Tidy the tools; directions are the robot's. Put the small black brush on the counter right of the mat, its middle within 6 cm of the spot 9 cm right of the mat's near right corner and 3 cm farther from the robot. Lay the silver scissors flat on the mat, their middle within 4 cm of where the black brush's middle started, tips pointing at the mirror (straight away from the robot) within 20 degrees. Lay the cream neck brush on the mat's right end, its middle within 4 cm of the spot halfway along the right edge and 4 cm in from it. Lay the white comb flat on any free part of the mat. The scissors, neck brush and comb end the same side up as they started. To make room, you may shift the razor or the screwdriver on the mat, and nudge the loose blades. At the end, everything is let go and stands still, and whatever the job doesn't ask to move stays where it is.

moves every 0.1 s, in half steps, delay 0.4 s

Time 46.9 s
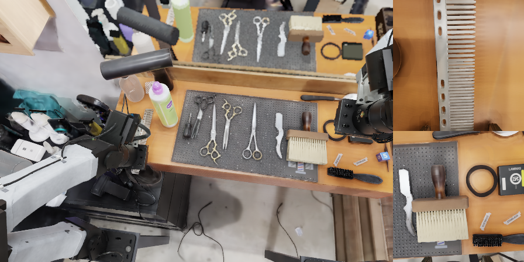C567 R576633308508594534598500479040 L445678305504596528599500487046

L497508498
L497508498
L497508498
L497508498
L497508498
L497508498
L497508498
L497508498
L497508498
L497508498498500503466
L497508498498500503466
L497508495496500502483
L498508493496500502488
L498508493496500502487
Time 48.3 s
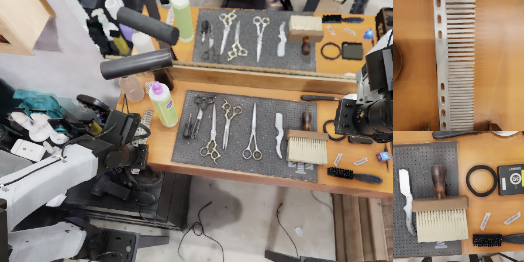C567 R576633308508594534598500479040 L445678306503596529599501487029

L498508493496500502487
L498508493
L498508493
L498508493
L498508493
L500498500500500500490
L502490507503500500490
L504480508506500499490
L504468508507500498490
L504454501507500498490
L505442497504500498490
L505444497504498498490
L507450501506498499490
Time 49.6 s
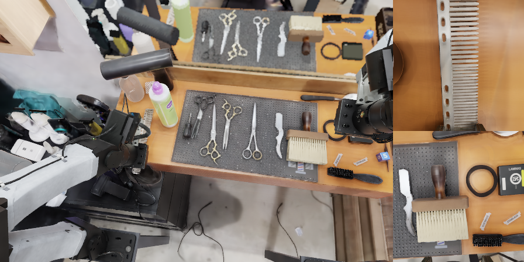C567 R576633308508594534598500479040 L445678306503596529599501487025

L508460509507498498490
L512464517510498497490
L514466521511498496490
L512468520511498496490
